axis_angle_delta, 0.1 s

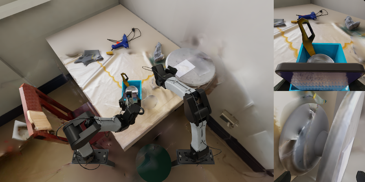R 508 -214 141, 65 -56 -51, 41 -31 86, 92. L 341 72 135, 97 3 -26, 4 -100 1, 85. Camera -100 7 960, 50 2 -86, 0 -100 -3

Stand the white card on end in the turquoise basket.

right position: 0.0 -0.1 0.0; rotation: -0.02 -0.15 -0.99 1.0
left position: 0.0 0.0 -0.1; rotation: 0.48 0.60 -0.64 0.8; gripper: 9.2
